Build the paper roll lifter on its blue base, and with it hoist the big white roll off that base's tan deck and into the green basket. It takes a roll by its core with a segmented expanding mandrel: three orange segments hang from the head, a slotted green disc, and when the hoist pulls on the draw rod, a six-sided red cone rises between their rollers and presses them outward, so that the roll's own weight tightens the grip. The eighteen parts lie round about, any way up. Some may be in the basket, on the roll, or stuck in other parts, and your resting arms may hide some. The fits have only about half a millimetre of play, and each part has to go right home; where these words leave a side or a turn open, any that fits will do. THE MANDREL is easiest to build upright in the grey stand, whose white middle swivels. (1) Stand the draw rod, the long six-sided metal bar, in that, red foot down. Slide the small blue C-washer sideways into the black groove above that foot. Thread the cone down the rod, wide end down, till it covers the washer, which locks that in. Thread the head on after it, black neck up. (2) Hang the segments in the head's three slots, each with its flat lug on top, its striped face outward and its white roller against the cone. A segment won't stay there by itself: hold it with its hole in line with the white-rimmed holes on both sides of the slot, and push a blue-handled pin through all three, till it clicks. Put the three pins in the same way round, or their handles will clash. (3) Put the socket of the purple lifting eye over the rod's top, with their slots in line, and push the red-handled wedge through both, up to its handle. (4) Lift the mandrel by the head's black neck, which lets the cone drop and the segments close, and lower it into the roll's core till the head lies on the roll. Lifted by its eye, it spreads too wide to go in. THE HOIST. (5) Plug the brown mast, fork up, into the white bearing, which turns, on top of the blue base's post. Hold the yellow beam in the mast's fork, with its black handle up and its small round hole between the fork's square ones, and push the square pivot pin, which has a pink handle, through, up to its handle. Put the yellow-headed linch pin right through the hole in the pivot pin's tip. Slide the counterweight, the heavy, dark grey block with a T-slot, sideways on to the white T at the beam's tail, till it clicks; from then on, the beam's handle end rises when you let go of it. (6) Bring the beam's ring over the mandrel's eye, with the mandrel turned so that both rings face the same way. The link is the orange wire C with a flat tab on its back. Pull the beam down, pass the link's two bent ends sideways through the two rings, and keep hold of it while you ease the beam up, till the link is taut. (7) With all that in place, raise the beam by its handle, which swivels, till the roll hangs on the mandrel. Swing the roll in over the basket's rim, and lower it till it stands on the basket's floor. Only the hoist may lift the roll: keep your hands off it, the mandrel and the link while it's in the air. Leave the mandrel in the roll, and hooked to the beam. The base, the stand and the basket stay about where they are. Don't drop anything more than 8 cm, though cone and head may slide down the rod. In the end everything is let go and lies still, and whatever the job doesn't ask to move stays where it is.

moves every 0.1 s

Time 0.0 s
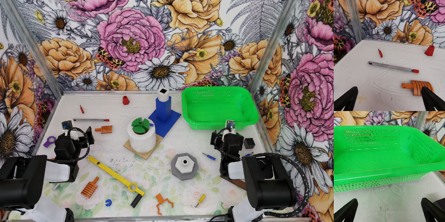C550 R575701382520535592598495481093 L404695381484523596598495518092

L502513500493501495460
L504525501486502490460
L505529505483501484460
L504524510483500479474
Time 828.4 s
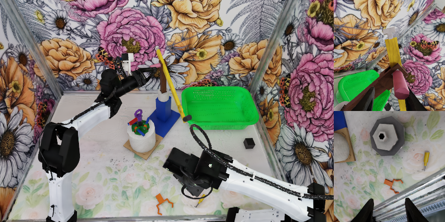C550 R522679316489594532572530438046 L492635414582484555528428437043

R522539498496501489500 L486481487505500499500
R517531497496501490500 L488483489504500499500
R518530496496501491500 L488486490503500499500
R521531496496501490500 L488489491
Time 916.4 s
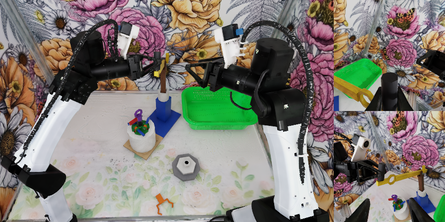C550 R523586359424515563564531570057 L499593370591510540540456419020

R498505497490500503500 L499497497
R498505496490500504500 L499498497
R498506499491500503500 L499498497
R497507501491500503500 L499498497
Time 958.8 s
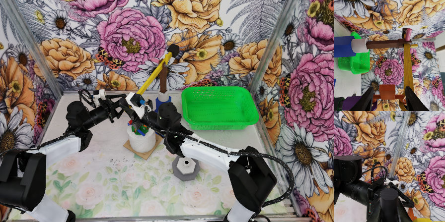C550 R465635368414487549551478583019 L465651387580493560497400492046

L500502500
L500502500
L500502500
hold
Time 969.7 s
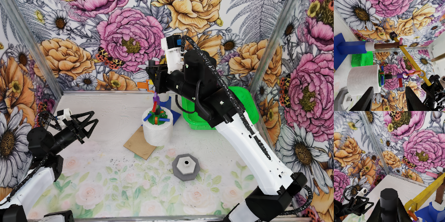C550 R494598369431516570571530563019 L438651365568493573498400493046

R543523493490507481490
R545521496492509481490
R541520497493508483490
R543515500496510482490
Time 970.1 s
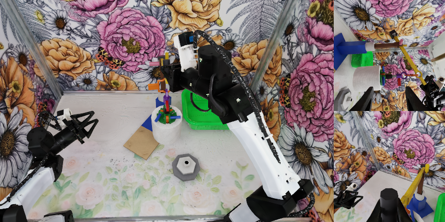C550 R503597370437522574577523559019 L438651365568493573498400493046

R546510503499512482490
R541508504500512483490
R541502507503513484490
R542495511507514484490
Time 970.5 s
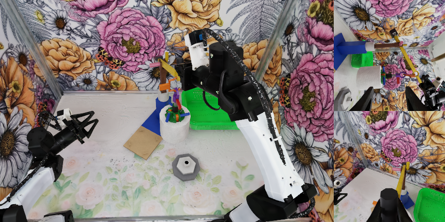C550 R516597372448528581585510551019 L438651365568493573498400493046

R538493510507513486490
R538486514511513487490
R538480517514513488490
R531479515513511490490
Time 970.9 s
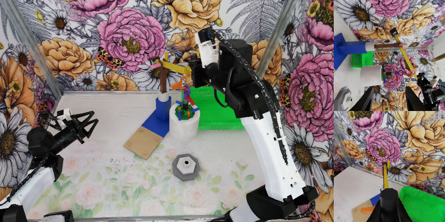C550 R525597376460529587591497542019 L438651365568493573498400493046

R530475519516511491490
R530470523520511491490
R534469530523511491490
R533468533525510491490
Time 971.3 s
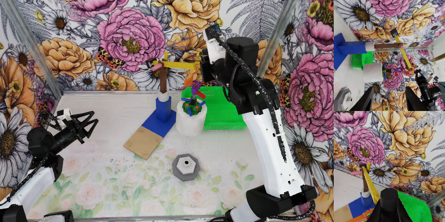C550 R537597386476523594593479529019 L438651365568493573498400493046

R528468534525507493490
R523468533525505494490
R520472535523503495490
R518475537522502496490
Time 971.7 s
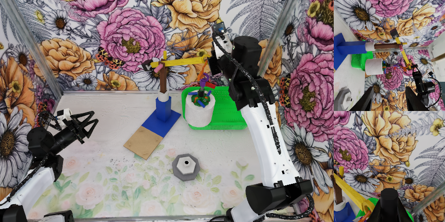C550 R546596398484511598592466519019 L438651365568493573498400493046

R511475526518501498490
R508479525516500499490
R508484525514499499490
R506485518511499500490
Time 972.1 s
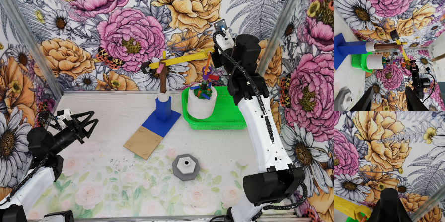C550 R550596408486502599591460514019 L438651365568493573498400493046

R505488520510499501490
R504490519509499501490
R504491516507499501490
R504492515506499501490
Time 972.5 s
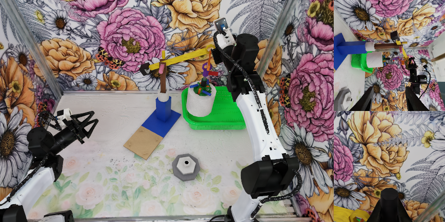C550 R552596415485495599591459512019 L438651365568493573498400493046

R502493513505499501490
R502494512504499501490
R501494508
R501494506
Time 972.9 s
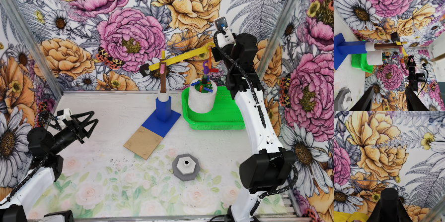C550 R552596419484492598591459511019 L438651365568493573498400493046

R501495506
R501496507
R502496506
R502498505
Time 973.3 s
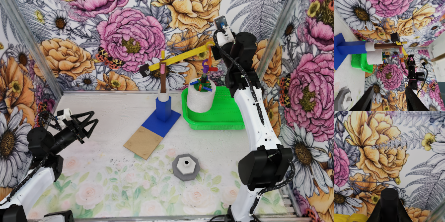C550 R552596421484491598590459511019 L438651365568493573498400493046

R503498506
R503498504
R502499503
R502499500
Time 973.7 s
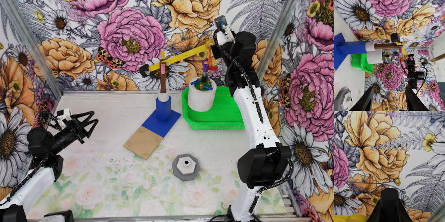C550 R552596423483490598590459511019 L438651365568493573498400493046

R503499500
R503499500
R503499500
R502499500
R503499499
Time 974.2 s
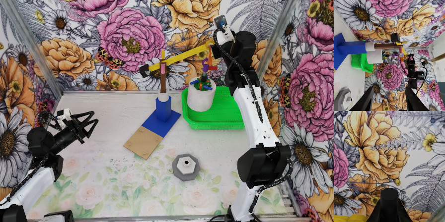C550 R552596423483491598590459511019 L438651365568493573498400493046

R502499499
R502499499
R502499499
R502499499
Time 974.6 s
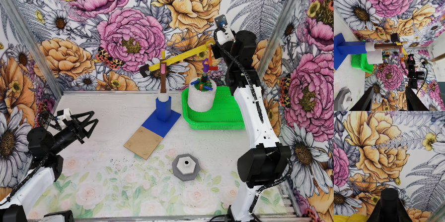C550 R552596423483492598590459512019 L438651365568493573498400493046

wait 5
R501495498503500502490
R501490496506500503490
R503491496507500505490
R505493496508500507490
R508494495508501510490
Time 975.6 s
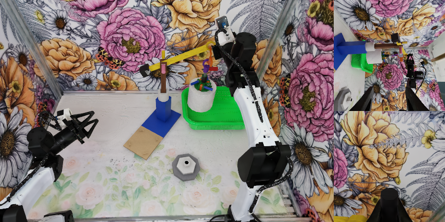C550 R554598424485490598592462511019 L438651365568493573498400493046

R509494492509501511490
R509496490509501512490
R510497488509501513490
R510500487508501513490
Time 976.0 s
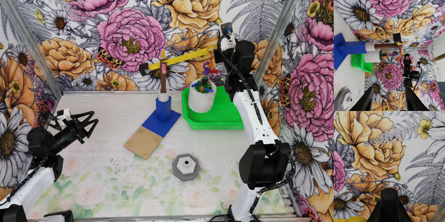C550 R557604425488487598596472509019 L438651365568493573498400493046

R510503488508501514490
R510505487507501515490
R509506488507501515490
R508508488507501515490
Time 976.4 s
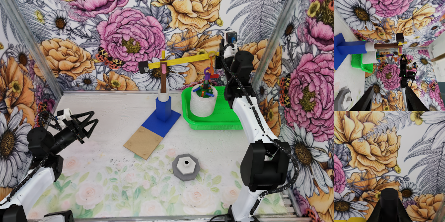C550 R560611426491486599599484507019 L438651365568493573498400493046

R507508488507501514490
R506510488506501514490
R505511489505501514490
R502513489504500513490
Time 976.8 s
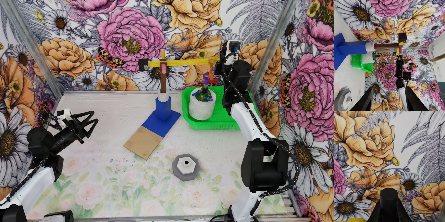C550 R562621426495485599600500505019 L438651365568493573498400493046

R499514489503499512490
R498513490503499510490
R497512490502499509490
R496510491502499507490
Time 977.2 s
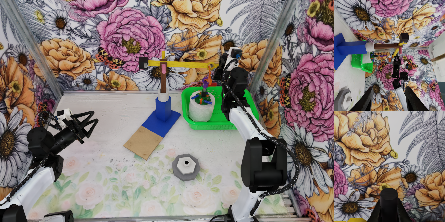C550 R563628425497486599599511504019 L438651365568493573498400493046

R496510491502499506490
R495507492502499505490
R495506492502499505490
R495505493502499504490
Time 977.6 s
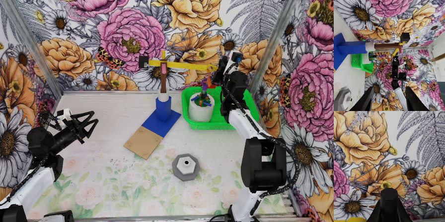C550 R564631425497486599599516505019 L438651365568493573498400493046

R495506493502499504490
R495507493502499505490
R494508494501499505490
R495508494501499506490
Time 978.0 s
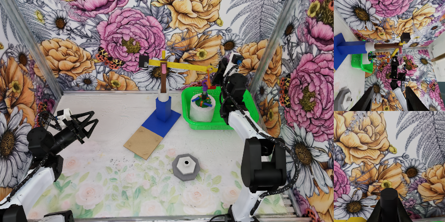C550 R564632424498485599598518505019 L438651365568493573498400493046

R495508495502500506490
R495511495501500507490
R495513495501500508490
R496515496500500509490
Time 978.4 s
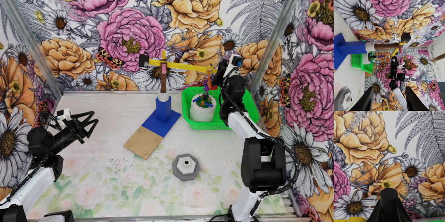C550 R564633424498484599598520505019 L438651365568493573498400493046

R496516497500499509490
R496517498499499509490
R495520498498499509490
R495522499497499509490
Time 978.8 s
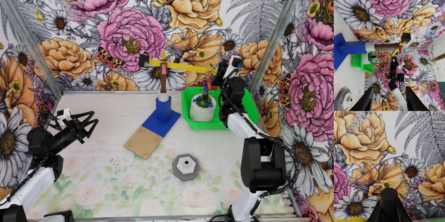C550 R564634423499482598598521505019 L438651365568493573498400493046

R495524499496499510490
R495523500496499509490
R495522500496499508490
R495520500496499508490
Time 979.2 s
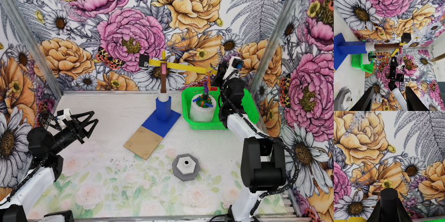C550 R564635423499483598597522505019 L438651365568493573498400493046

R495520500496498508490
R495520500496498508490
R495521500496498508490
R495517500497499506490
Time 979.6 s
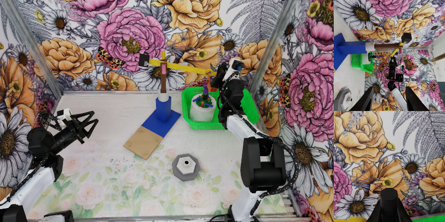C550 R563637423499484599596526505019 L438651365568493573498400493046

R496512501498499504490
R496507501
R497504501
R497502501
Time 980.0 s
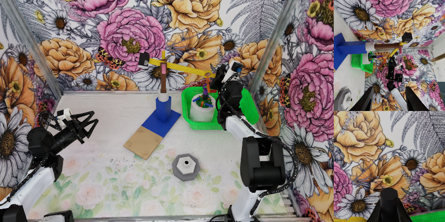C550 R563639423500486599595530504019 L438651365568493573498400493046

R497501501
R498501500
R498501500
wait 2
R499500499500500499536
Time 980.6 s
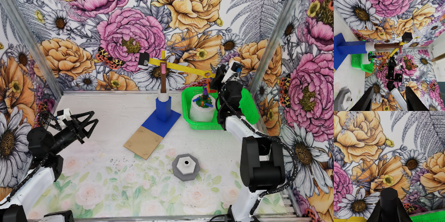C550 R563639423500485599595530505023 L438651365568493573498400493046

R499500499500500500536
R499501499500500499528
R501510501496501497500
R501513502494501496500
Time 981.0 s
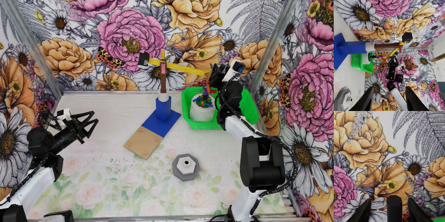C550 R562635422499479598594533508054 L438651365568493573498400493046

R501515502493501496500
R501515502493501495500
R501515502493501496500
R501514502494501496500
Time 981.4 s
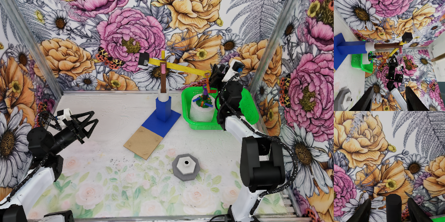C550 R562637422499481598594532507054 L438651365568493573498400493046

R501512501495501497500
R501508501496501498500
R501505500
hold
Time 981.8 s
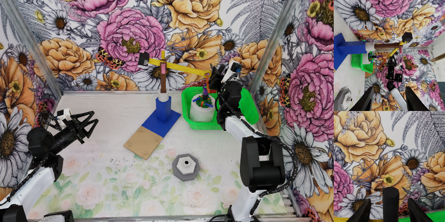C550 R562640423499485599595530505054 L438651365568493573498400493046

R501498499
R501497499
R501496499
R501497499
R500497499
R500497499
R500497499
R500497499
R500497499
R500497499
R500497499
R500497499
R500498500
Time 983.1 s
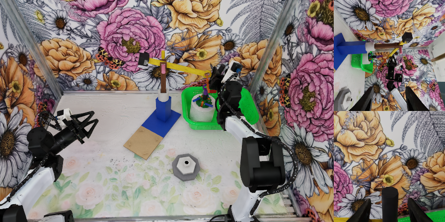C550 R562640423500486599595530504054 L438651365568493573498400493046

hold
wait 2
R500493489503500500500
R500486478505501500500
R500489465505501500500
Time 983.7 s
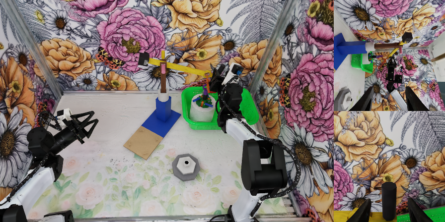C550 R563640419500485599595530504054 L438651365568493573498400493046

R499490460505501500500
R498499458502500500500
R498506459
R499507473
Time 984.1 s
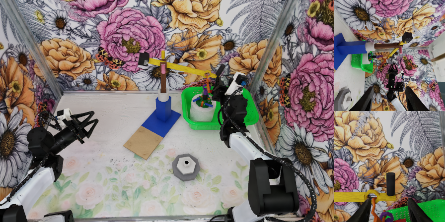C550 R563639404501483599595530505054 L438651365568493573498400493046

R498509476499500500500
R497511479498500500500
R497515477496500500500
R498510485
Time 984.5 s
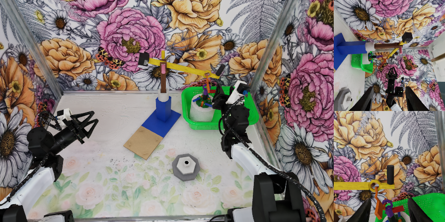C550 R563640396501483598595531505054 L438651365568493573498400493046

R498509488
R498513491497500499500
R497515490496500499500
R498511492497500499500
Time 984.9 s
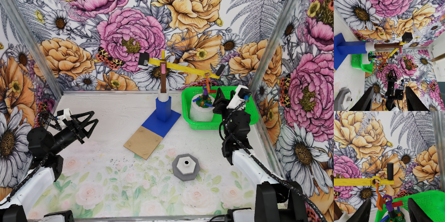C550 R563641391501483598595531504054 L438651365568493573498400493046

R498508493
R498510494497499499500
R497513495496499499500
R497514495496499499500
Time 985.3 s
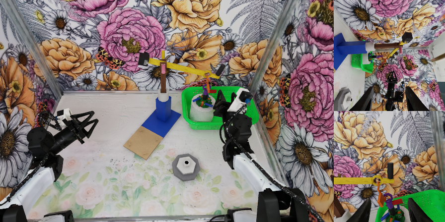C550 R563641388501482598595531505054 L438651365568493573498400493046

R496513498496499499500
R497512500496499499500
R497511503496499499500
R498511503496499499500
R497510503496499499500
R497510503496499499500
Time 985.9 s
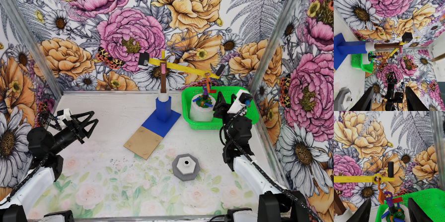C550 R563642387501482598595531505054 L438651365568493573498400493046

R498510503496499499500
R498509503497499499500
R498507502
R498505502
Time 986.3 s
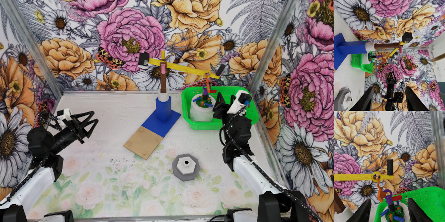C550 R563643387501484599595531504054 L438651365568493573498400493046

R499504502
R499503502
R499503502
hold
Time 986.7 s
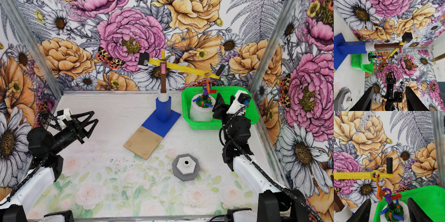C550 R562645388501485599595530504054 L438651365568493573498400493046

hold
R500498500
R500498499
R500498499
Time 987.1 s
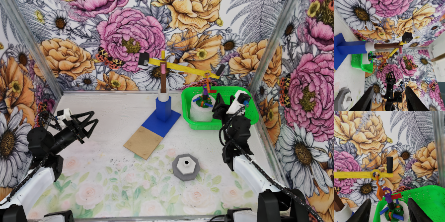C550 R562645388500486599595530504054 L438651365568493573498400493046

hold
R500498499
hold
R500498499
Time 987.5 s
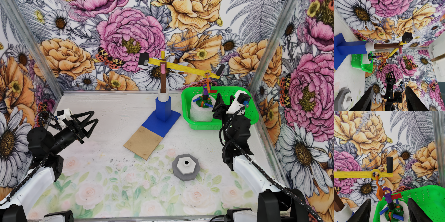C550 R562645388500486599595530504054 L438651365568493573498400493046

hold
hold
hold
hold
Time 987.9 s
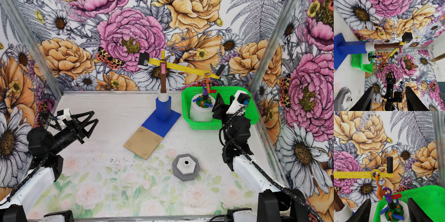C550 R562645388500486599595530504054 L438651365568493573498400493046

hold
R501498500
hold
R501498500
hold
R500498500
done
